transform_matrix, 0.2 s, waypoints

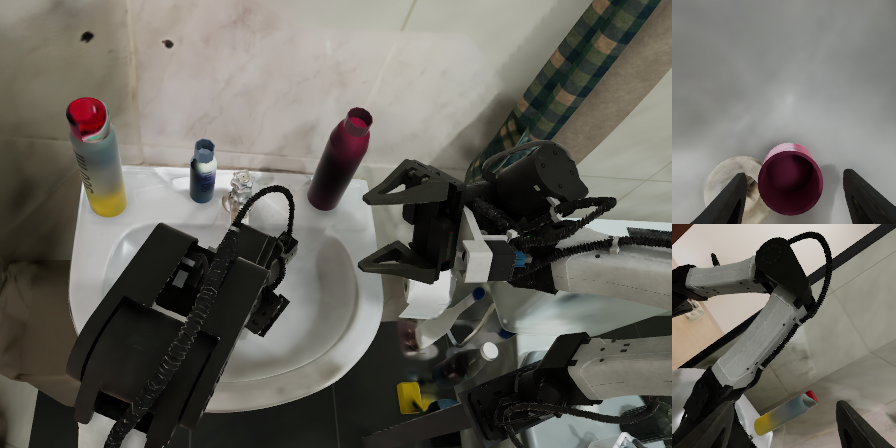R 213 -39 261, -3 100 8, 59 -5 81, 73. L 294 11 -109, 22 -43 -88, -84 -54 5, 68. Camera 46 194 701, 36 -38 -85, -35 -90 26
right matrix: -0.808 0.588 -0.028 0.213 -0.068 -0.047 0.997 -0.039 0.585 0.808 0.078 0.261; gripper: 0.073
left matrix: 0.497 -0.840 0.219 0.294 -0.725 -0.540 -0.427 0.011 0.477 0.053 -0.877 -0.109; gripper: 0.068

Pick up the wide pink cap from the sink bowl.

right matrix: -0.809 0.588 -0.028 0.213 -0.068 -0.047 0.997 -0.039 0.584 0.808 0.078 0.261
left matrix: 0.492 -0.840 0.230 0.297 -0.721 -0.541 -0.433 0.010 0.488 0.047 -0.871 -0.111
